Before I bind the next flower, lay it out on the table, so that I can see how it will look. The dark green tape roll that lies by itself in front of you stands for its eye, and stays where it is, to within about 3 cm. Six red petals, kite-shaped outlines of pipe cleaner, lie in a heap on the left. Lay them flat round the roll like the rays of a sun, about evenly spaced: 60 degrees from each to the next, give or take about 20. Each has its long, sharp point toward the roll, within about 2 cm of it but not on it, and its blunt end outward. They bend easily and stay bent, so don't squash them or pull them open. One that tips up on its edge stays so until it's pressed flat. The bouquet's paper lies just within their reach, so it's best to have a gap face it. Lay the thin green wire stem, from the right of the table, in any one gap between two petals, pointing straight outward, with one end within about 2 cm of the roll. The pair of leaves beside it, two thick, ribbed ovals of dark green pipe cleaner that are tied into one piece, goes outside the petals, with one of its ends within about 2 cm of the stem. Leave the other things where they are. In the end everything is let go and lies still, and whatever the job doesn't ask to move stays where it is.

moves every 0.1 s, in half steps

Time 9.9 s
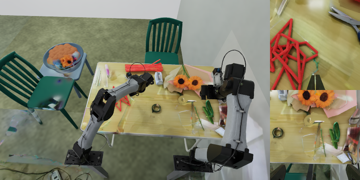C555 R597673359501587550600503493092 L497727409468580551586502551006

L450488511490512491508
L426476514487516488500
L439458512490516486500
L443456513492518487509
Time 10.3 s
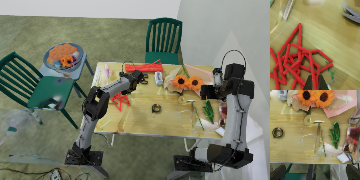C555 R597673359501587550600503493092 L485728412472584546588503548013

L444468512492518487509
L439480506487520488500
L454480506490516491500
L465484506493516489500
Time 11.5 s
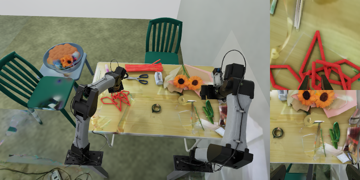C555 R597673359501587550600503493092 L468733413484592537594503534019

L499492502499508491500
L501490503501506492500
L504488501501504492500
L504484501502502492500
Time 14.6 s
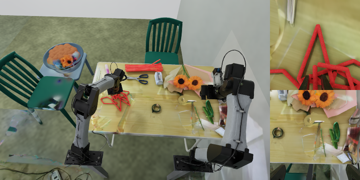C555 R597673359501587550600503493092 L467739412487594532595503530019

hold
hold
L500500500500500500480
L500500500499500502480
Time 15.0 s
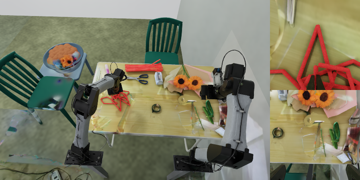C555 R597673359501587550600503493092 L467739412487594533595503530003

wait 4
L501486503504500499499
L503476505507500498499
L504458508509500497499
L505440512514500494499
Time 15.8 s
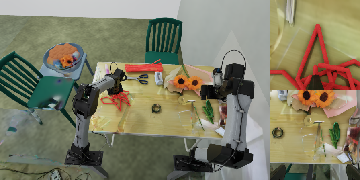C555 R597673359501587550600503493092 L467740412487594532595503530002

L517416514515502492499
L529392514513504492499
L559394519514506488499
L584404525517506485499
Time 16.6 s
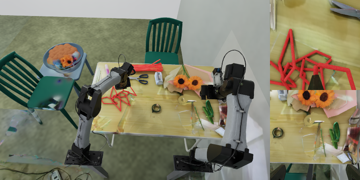C555 R597673359501587550600503493092 L484725413493592538597497523002

L600500496500504487499
L602498497500504485499
L602494497500504485499
L596508495500504485499
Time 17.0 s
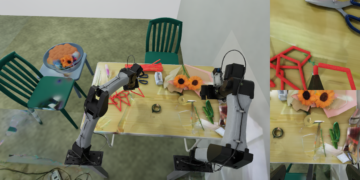C555 R597673359501587550600503493092 L498727413498593537598495519002

L590524493500504485499
L582532493500504485499
L562518497500502485499
L545516496502502486499
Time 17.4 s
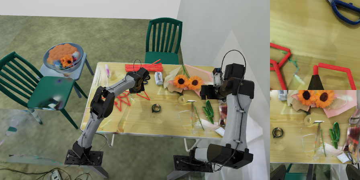C555 R597673359501587550600503493092 L508734411501593537598492516002

L535514501502502486499
L528524492499502489499
L521534481496504492499
L519536481494504494499
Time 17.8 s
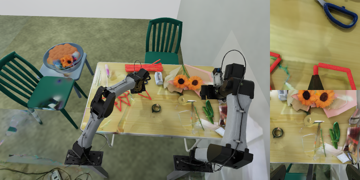C555 R597673359501587550600503493092 L510736413505592539598488515002

L517528480494504494499
L517522485495504494499
L514524483495504494499
L514524483495506494499
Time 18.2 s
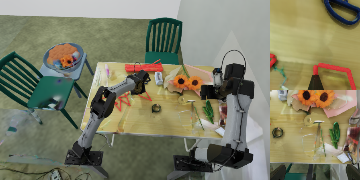C555 R597673359501587550600503493092 L511739412507592538598486515002

L512526483495506494499
L511518485495506494499
L511510487497506495499
L512502489497504495499
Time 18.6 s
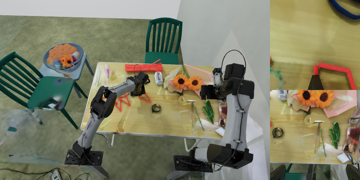C555 R597673359501587550600503493092 L511742411508592537598486514002

L511500491
L511498491
L511496493
L509496492
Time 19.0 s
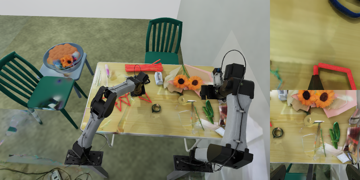C555 R597673359501587550600503493092 L511743411509593537598485513002

L508496494
L506496495
L505492497
L503492499
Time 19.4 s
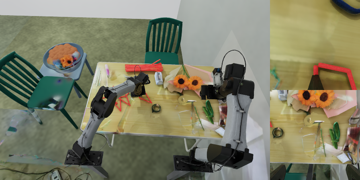C555 R597673359501587550600503493092 L512743410510593536598485513002

L502490501
L501492503
L501490503
L501490503
L501492503
L501492503
L501494503502500507499
L499498502502500513499
L501498504502500513499
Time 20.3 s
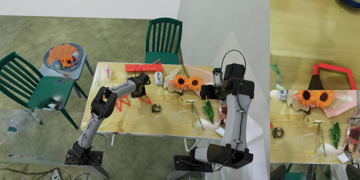C555 R597673359501587550600503493092 L512743408508594534598487512002

L502504513504500508499
L496516513502498507499
L493522510499498508499
L493522510499498508521
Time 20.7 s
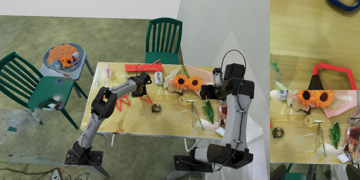C555 R597673359501587550600503493092 L513741408508593536599488511005

L492522512500498506521
L493526510500498506514
L493526510500498506500
L493524508500498506500
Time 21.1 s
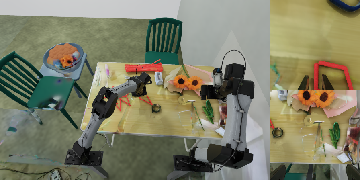C555 R597673359501587550600503493092 L512743409506593536599489512021

L494514506
L498488508504498499500
L503464509506498495500
L509438511509500490500
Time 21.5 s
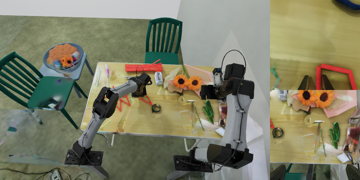C555 R597673359501587550600503493092 L512744410505593536599491512021

L512414514514500488500
L490412505512500489500
L468406500512500489500
L447420487516494495500
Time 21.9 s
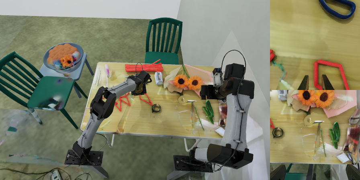C555 R597673359501587550600503493092 L511736410508591540599487511021

L430446484519488500500
L421474479523478507500
L423486478524474512500
L436484482520474509500
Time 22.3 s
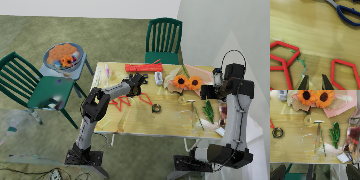C555 R597673359501587550600503493092 L501734408501587550598489517021

L446484485521476507500
L456484488522476505500
L459486485519478506500
L467488485517480505500
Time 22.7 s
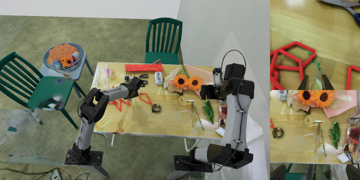C555 R597673359501587550600503493092 L494736408491582557596493526021

L473486485516484503500
L479486487516484501500
L483486486516484503500
L487490488516486503500
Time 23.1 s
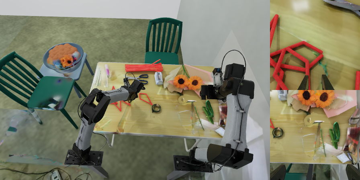C555 R597673359501587550600503493092 L492738408484577561595494531021

L489492488516486503500
L485494487510490501500
L487496488506492500500
L489496488503494499500
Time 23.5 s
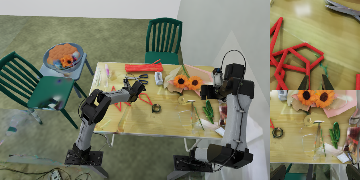C555 R597673359501587550600503493092 L492737408481574564594494534021

L492496487
L493496487
L495494490
L499488496
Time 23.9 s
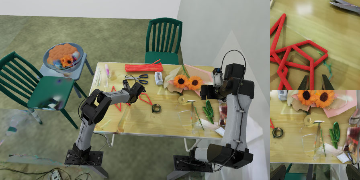C555 R597673359501587550600503493092 L491739406480574564593495536021

L501486498
L502488501
L502494501
hold
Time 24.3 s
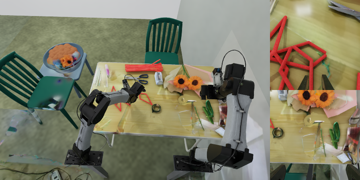C555 R597673359501587550600503493092 L491737406481574565593493536021

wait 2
L499514497
L497524495497502503500
L496530492494502505500
L495532494494502505500
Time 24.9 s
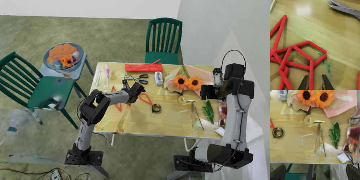C555 R597673359501587550600503493092 L491737406481574565593492536021

L495536494494502505500
L494542492491502508500
L492546491491502510500
L493550489489502509500
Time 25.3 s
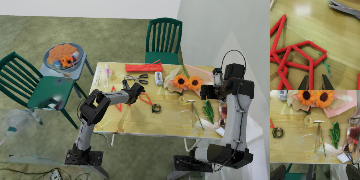C555 R597673359501587550600503493092 L491738406481573565593492536021

L493550489489502509500
L492546491491502510500
L494542492491502508500
L494542492491502508500
L494540492491502508500
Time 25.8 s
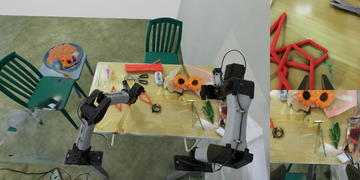C555 R597673359501587550600503493092 L491740406480574564593493536021

L494540492491502508500
L496532492492502506500
L497518495
L499506497
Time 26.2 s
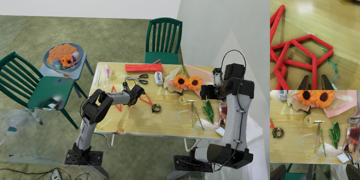C555 R597673359501587550600503493092 L490744405479575562593496536022

hold
hold
hold
hold
hold
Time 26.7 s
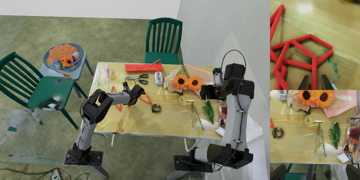C555 R597673359501587550600503493092 L490744405479575562593497536022

L501502498500500500478
L500502500500500500478
L498502499500500500495
hold
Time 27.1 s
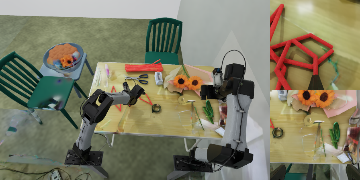C555 R597673359501587550600503493092 L490744405479576562593497536002

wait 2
L503488503503498499499
L505478506505498497499
L508460509509498492499
L510442514512498489499
L520412517512498489499
L527382519511498491499
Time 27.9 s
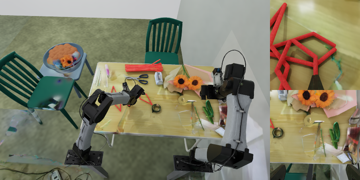C555 R597673359501587550600503493092 L489743403477577560594501535002

L571360529515508486499
L573376534519508481499
L592382527516514482499
L591408518508520488499
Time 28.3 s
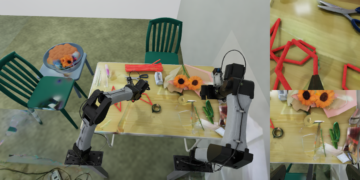C555 R597673359501587550600503493092 L499730406483576563595496530002

L607422521508526488499
L605452514505530491499
L569480507499522497499
L570482505499524497499
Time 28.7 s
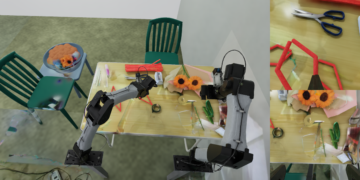C555 R597673359501587550600503493092 L512724407493576565598493518002

L580472511499526496499
L599466513502530494499
L577470508502524494499
L576474505502524494499
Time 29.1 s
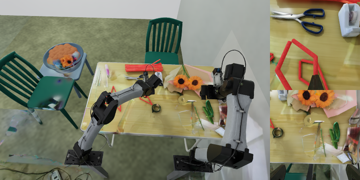C555 R597673359501587550600503493092 L524723408502576564600493505002

L582472507499526496499
L598470510500530494499
L577472503502524494499
L574480490500530494499
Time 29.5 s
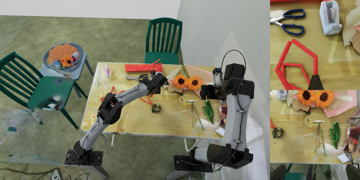C555 R597673359501587550600503493092 L535722408511578562599493492002

L580484479499534496499
L571482483500530494499
L566510485499532496499
L561532494499532496499
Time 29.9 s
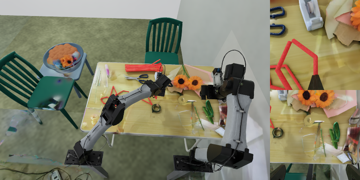C555 R597673359501587550600503493092 L544725405520578559597492477002

L560546502499532496499
L542530499499524497499
L537522503499524496499
L536508512503524490499
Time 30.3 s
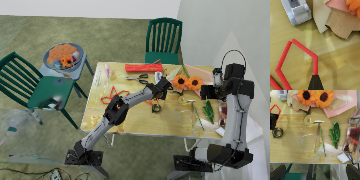C555 R597673359501587550600503493092 L549734404527580554593492465002

L533512515503524490499
L522524509499522496499
L513532504496518501499
L506528508496514501499
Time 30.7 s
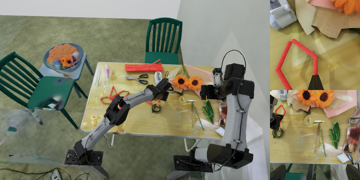C555 R597673359501587550600503493092 L553738404533580550589491455002

L507516513499512497499
L508502515502510494499
L510498516502510494499
L507506513499512497499
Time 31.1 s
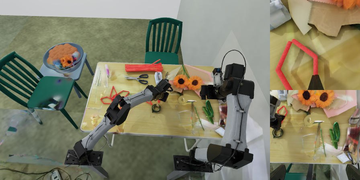C555 R597673359501587550600503493092 L553741404536580548586490451002

L505512512499512497499
L504504514499510496499
L506490514502506494499
L507486513502502494499
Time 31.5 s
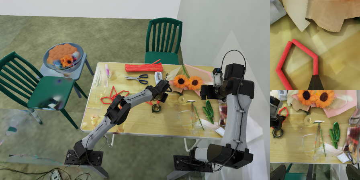C555 R597673359501587550600503493092 L553744404537581546584491447002

L507486513502500494499
L507486513502500494499
L507486513502500494499
L507484513502500494499
L505484512
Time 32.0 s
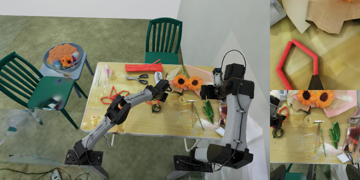C555 R597673359501587550600503493092 L553743405538580546584490447002

L504488508
L503494503
L502496501
hold
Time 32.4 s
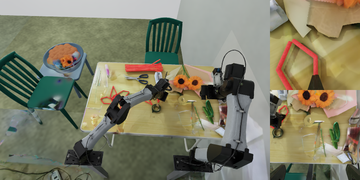C555 R597673359501587550600503493092 L554742406539580546584489447002

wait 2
L500502500506500506499
L499504502512500514499
L498510499510500514499
L491516501507498513499
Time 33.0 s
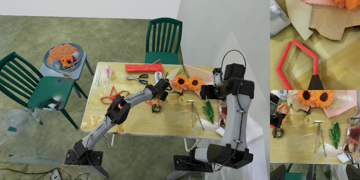C555 R597673359501587550600503493092 L553743407537579548584493447002

L494516494503498509499
L496516492501500509499
L498512493502500507521
L498510493502500507521
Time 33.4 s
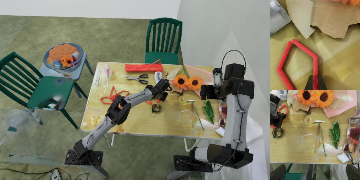C555 R597673359501587550600503493092 L553744408536580549584494446014

L498506493503498505513
L498504493
L499504491
L499504491
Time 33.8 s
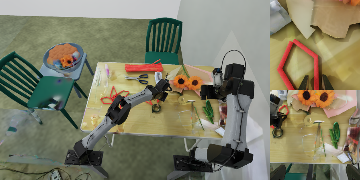C555 R597673359501587550600503493092 L553744408535579549584495447021

L502488494501500503500
L503474497503500499500
L505446504506500494500
L508418509510498488500
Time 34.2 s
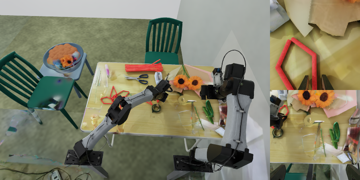C555 R597673359501587550600503493092 L553744407535580549584497446021

L488398511509498490500
L466378514509500490500
L440376519506494489500
L424390520501488490500
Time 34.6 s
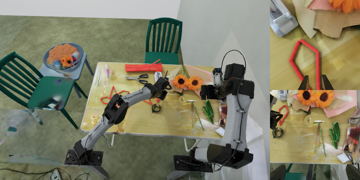C555 R597673359501587550600503493092 L549734407535578551585496447021

L414414525496484492500
L409442522492480493500
L408458511485476493500
L410462505484472491500
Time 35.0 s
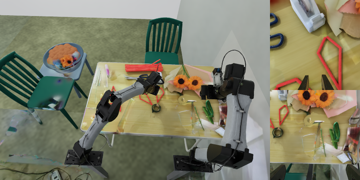C555 R597673359501587550600503493092 L535730411529581551590496456021

L412460508485470487500
L410456507486468485500
L410458507485468487500
L408460506485468487500
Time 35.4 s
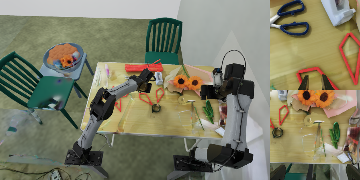C555 R597673359501587550600503493092 L521728413522584549595492471021

L410464505486468485500
L411466503486470485500
L411466503486468483500
L409466503486468483500
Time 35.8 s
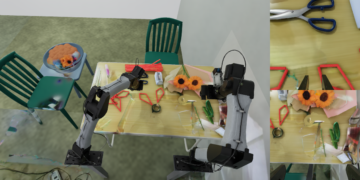C555 R597673359501587550600503493092 L507728415517587546598487488021

L411468501486470483500
L411468501487470481500
L412470499487468481500
L415470498487470481500
